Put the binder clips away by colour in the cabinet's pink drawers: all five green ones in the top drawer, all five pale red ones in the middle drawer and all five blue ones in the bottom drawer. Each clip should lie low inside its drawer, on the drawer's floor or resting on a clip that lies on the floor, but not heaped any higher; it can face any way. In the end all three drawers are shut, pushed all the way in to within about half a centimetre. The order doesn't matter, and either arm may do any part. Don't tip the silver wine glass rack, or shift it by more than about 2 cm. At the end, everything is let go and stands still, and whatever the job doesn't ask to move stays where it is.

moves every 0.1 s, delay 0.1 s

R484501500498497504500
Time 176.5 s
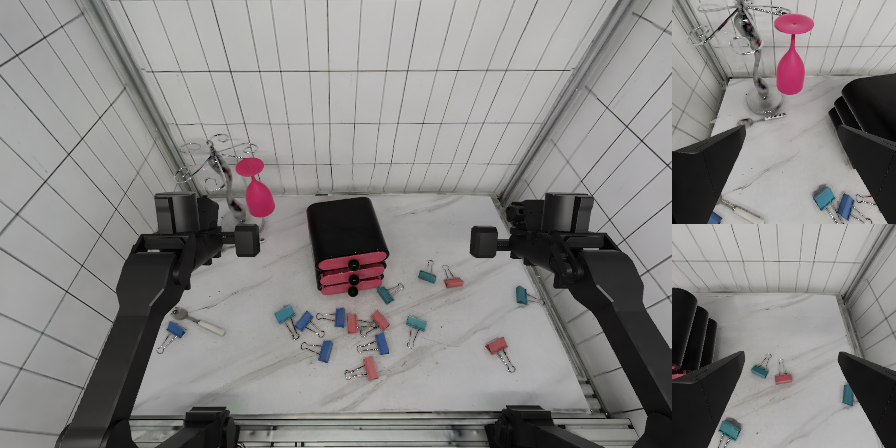C550 R586634354500564577600500500086 L435630354501561579600499499086

R447504498493491514500
R420507491487488520500
R430505488487490517500
R466502492493495508500
R494500498
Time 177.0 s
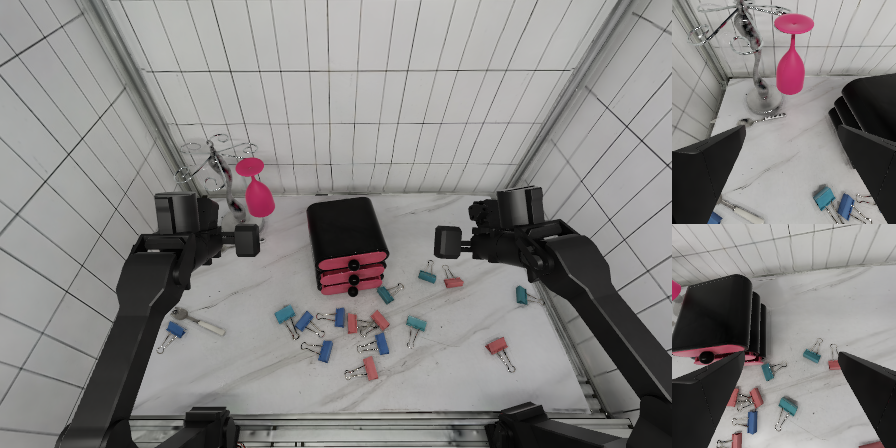C550 R561636350476572565597523511086 L435630354501561579600499499086

hold
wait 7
R490503503498499502500
R464514510493496506500
R430528513487492511500
R405540508482490513500
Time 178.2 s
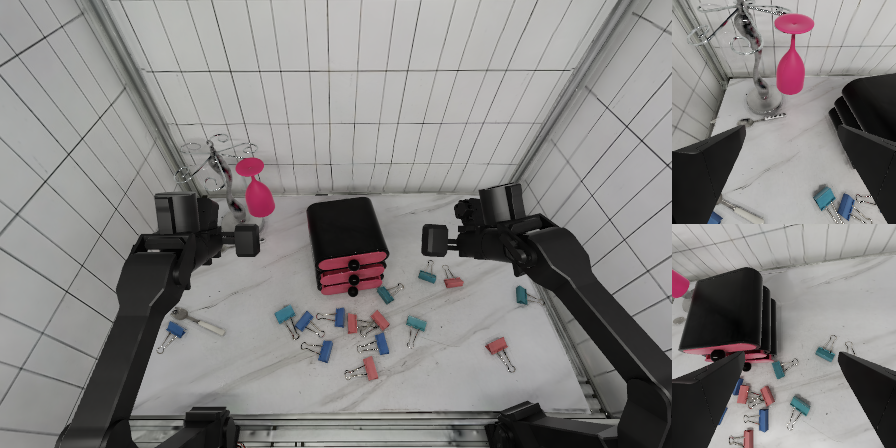C550 R551640352470575559595528513086 L435630354501561579600499499086

R399545498481491512500
R411542489482493509500
R441530488488495505500
R476512495495498502500
R495501500
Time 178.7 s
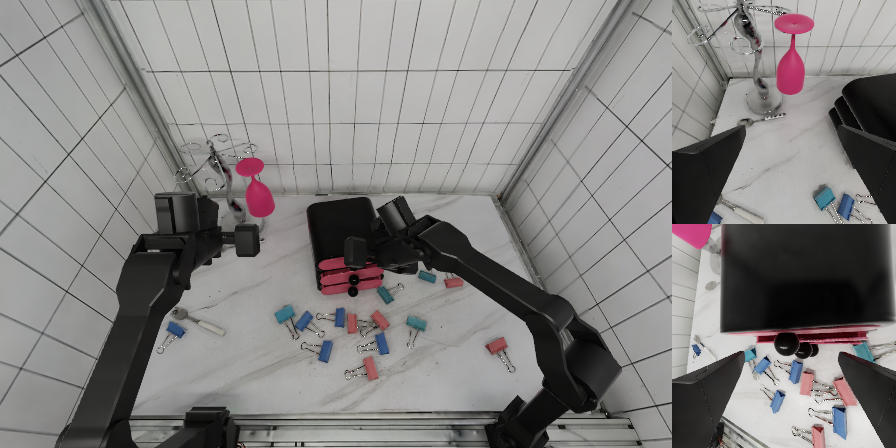C550 R512659349453582533588546514086 L435630354501561579600499499086

R500498501
hold
hold
hold
R497504501498498500460
R495508502496496500460
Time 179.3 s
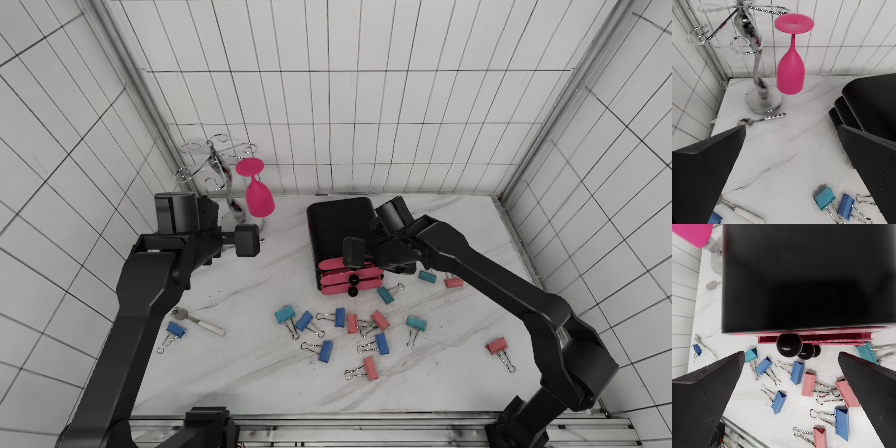C550 R511659350452582532588546514079 L435630354501561579600499499086

R493512504497497500473
R493512504499499500495
R491512504500500500510
R493512505
R494510504
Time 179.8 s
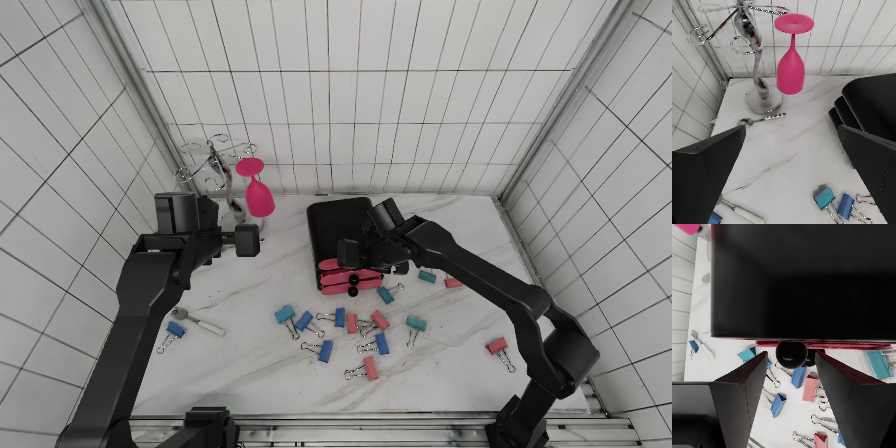C550 R508665351451583528587546515043 L435630354501561579600499499086

R495507502
R498504501500500500478
R499501500500500500478
R500499500500500500489
R501501501499501500494
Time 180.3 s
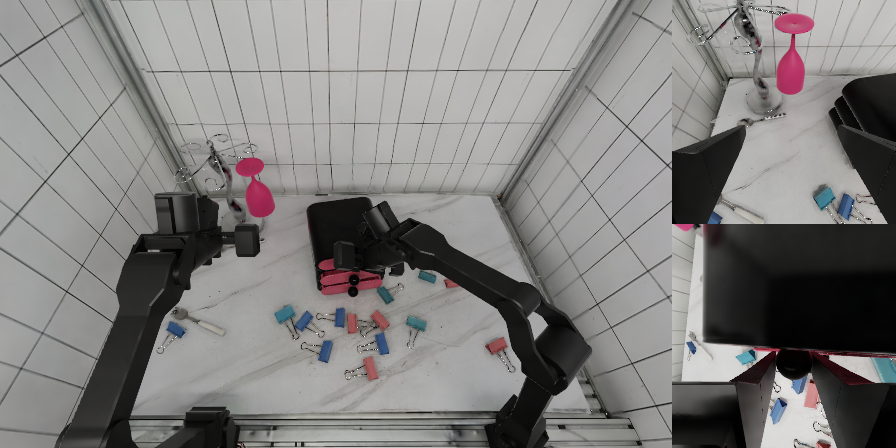C550 R506667352451583528587546516028 L435630354501561579600499499086

R500500501500500500494
R500500501500500500494
R501500494500500500504
R502500488
R503501486
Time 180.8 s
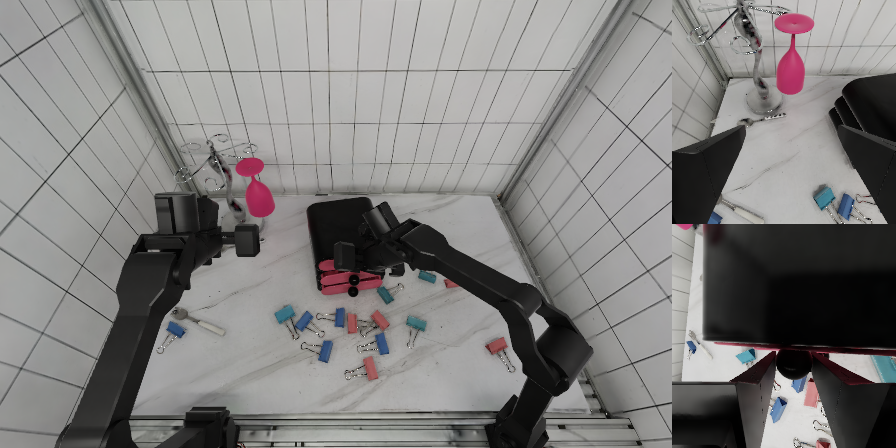C550 R506667351451583528587546516028 L435630354501561579600499499086

R503501485
R503500485
R502502484
R502502485
R503501485
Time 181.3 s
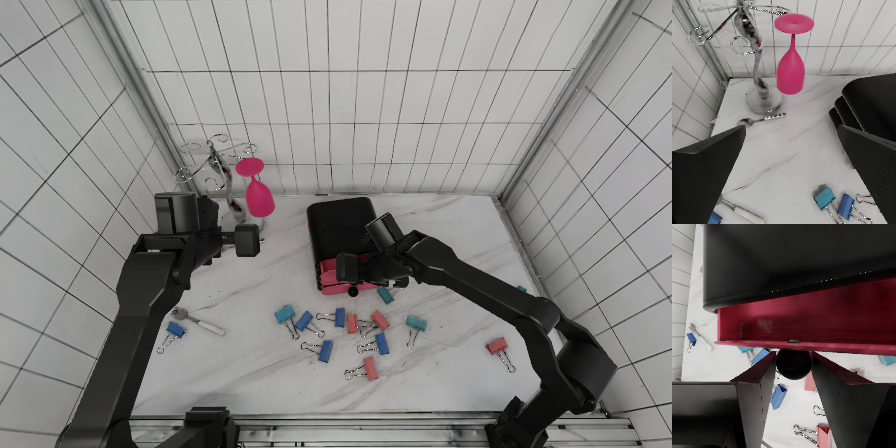C550 R508667343451583528587546516028 L435630354501561579600499499086

R502501490
R503501490
R502501487
R502501485
R503501485
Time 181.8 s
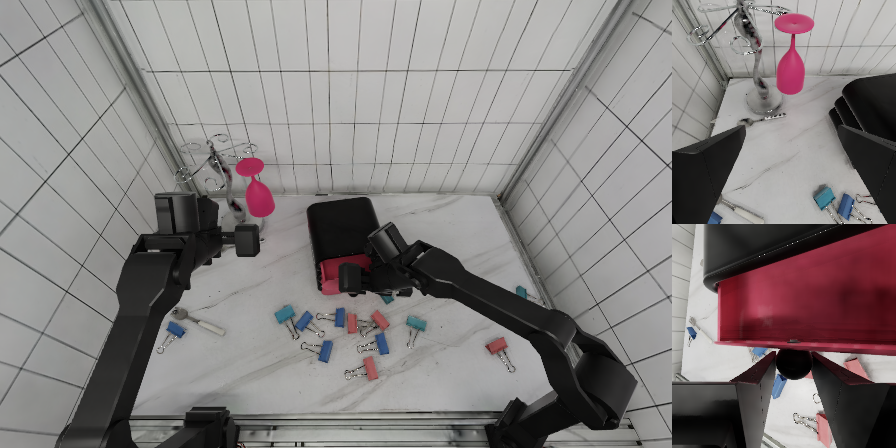C550 R509667337451583528587546516028 L435630354501561579600499499086

R503502485
R503501484
R503501485
R503501485499500500500
R502501490
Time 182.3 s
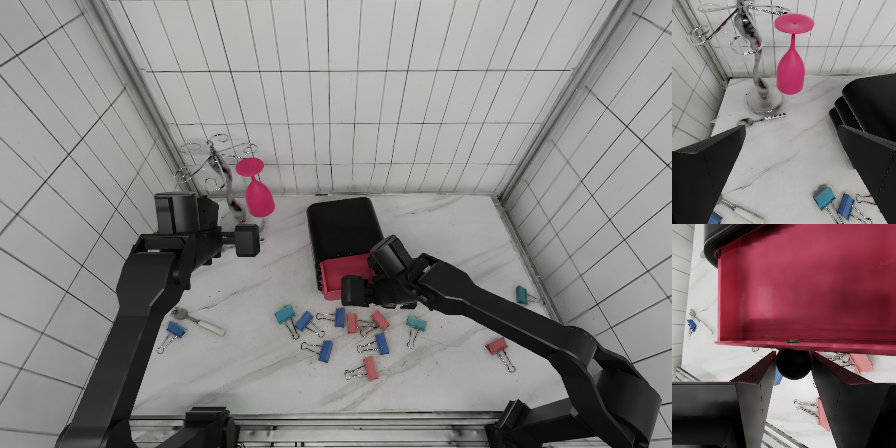C550 R510667330451583528587546516028 L435630354501561579600499499086

R502501490
R503501487
R503501485
R503502485
R503501485
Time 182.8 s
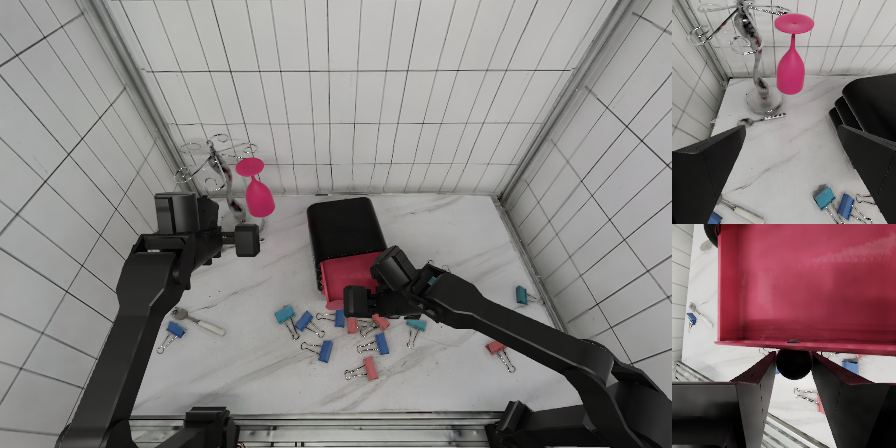C550 R512667324451583528587546516028 L435630354501561579600499499086

R503501485
R502501485
R503501486
R502501489
R502502492
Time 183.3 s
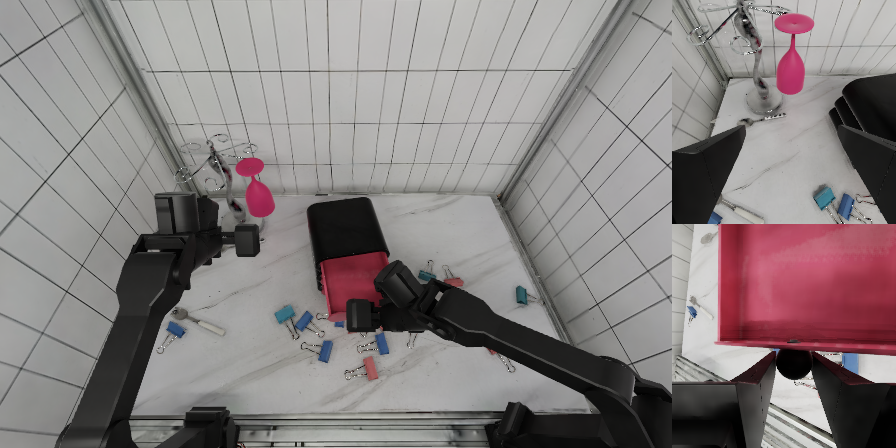C550 R513667317451582528587546516028 L435630354501561579600499499086

R501501493
R501501495499500500518
R501501498499500500518
R501501499499500500512
hold
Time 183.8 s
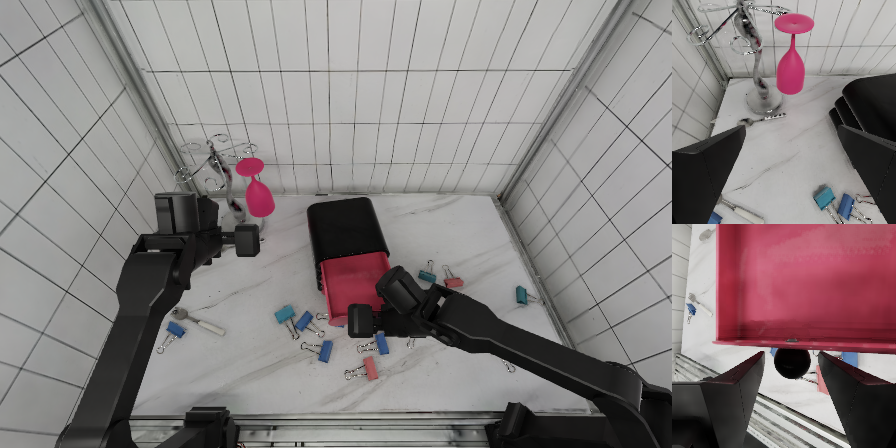C550 R513668315451583528587546515047 L435630354501561579600499499086

hold
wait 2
R501498497
R500497493
R501492494
R501488496
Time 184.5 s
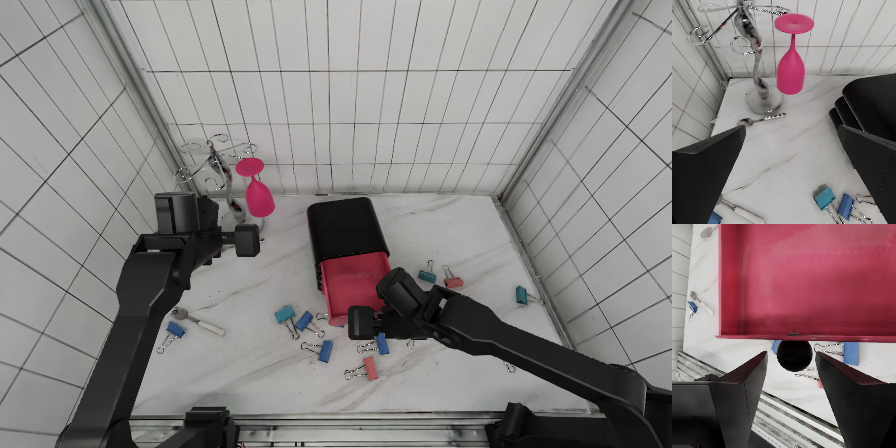C550 R513667313451583527587547515044 L435630354501561579600499499086

R501484498
R501484498
R501485497
R500489499
R500495500
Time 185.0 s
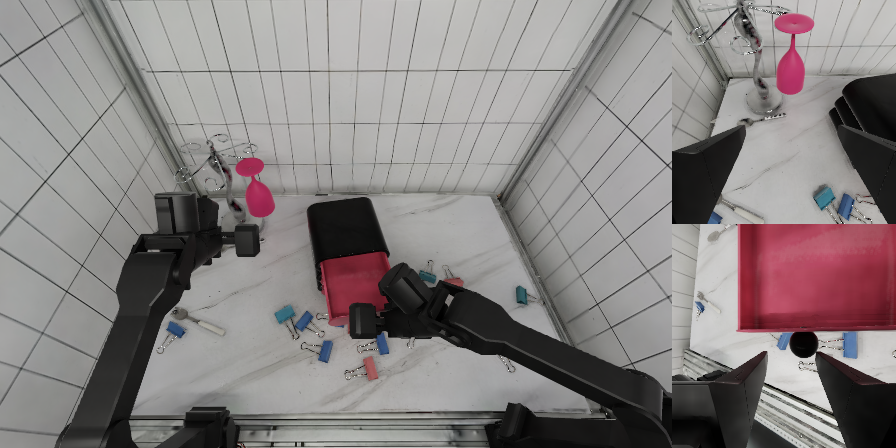C550 R514660312451583527587547515044 L435630354501561579600499499086

hold
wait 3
L493504504500498500500
L475516513500492500500
L454530521500486500500
L441539522500483500500
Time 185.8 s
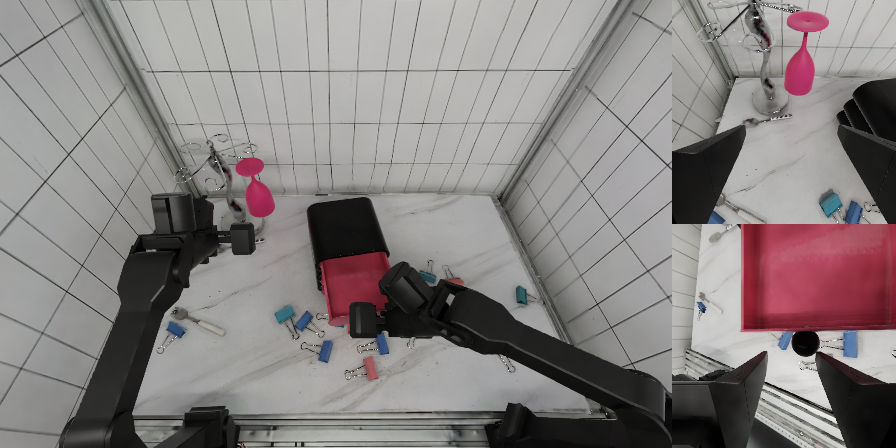C550 R514659312451583527587547515044 L428633357496561579600499506086

L442537515499484500500
L459526507500489500500
L483512502500495500500
L497503500
hold
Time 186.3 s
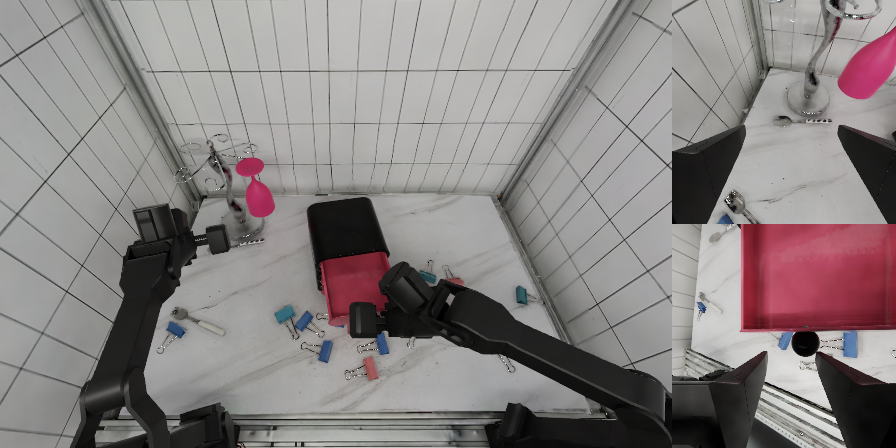C550 R514659312451583527587547515044 L409646361481561577597499525086

hold
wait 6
R500502489505493500500
R503508471512481499500
R503510467514478499500
R503507482508488499500
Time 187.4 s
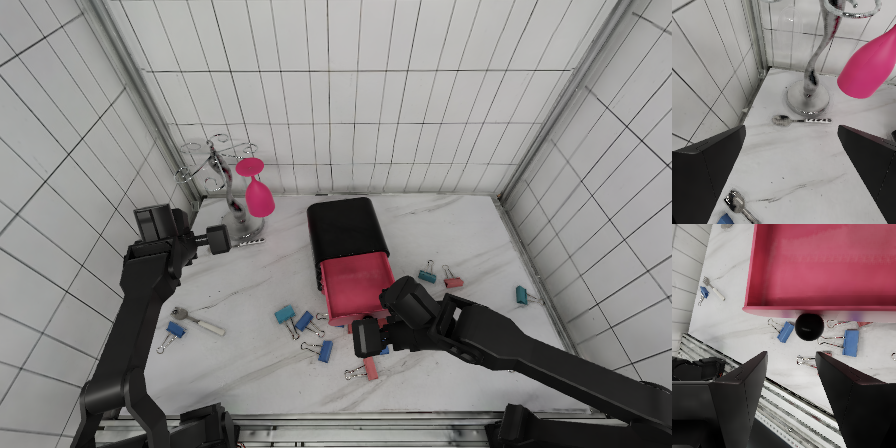C550 R514661305447580527584544533044 L409646361481561577597499525086

R501502496502497500500
hold
hold
hold
R502503501501500499500
R507509508503501499500
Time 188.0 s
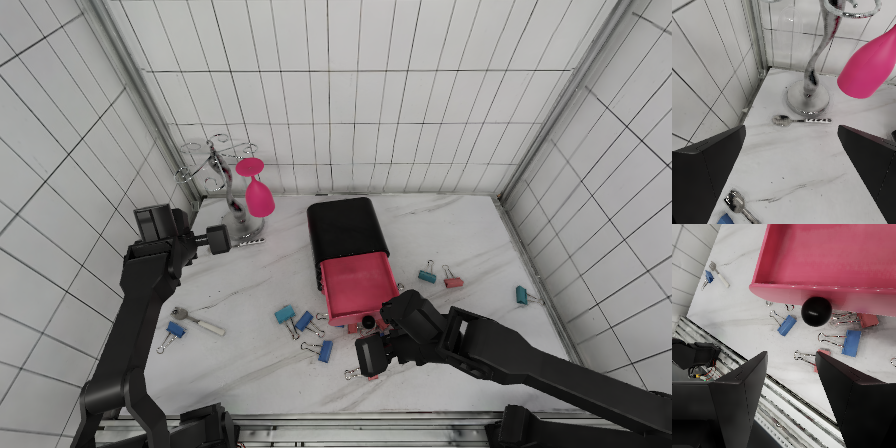C550 R515662302446579527581542540044 L409646361481561577597499525086

R514517515507501500500
R522524521511501499500
R528530523513501498500
R534535524514502497500
R537536521515502496500
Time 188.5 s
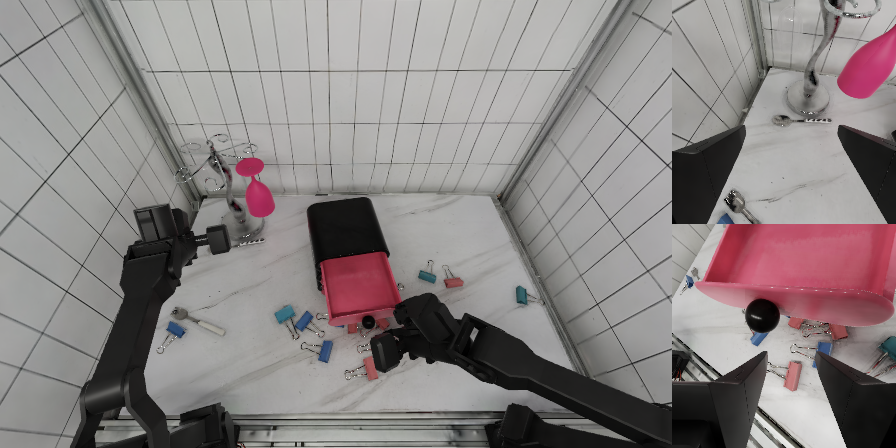C550 R525672311447575540583534545044 L409646361481561577597499525086

R539536517515502495500
R537532513514502494500
R533528508511503494500
R525520505509502496500
R516513502505501497500
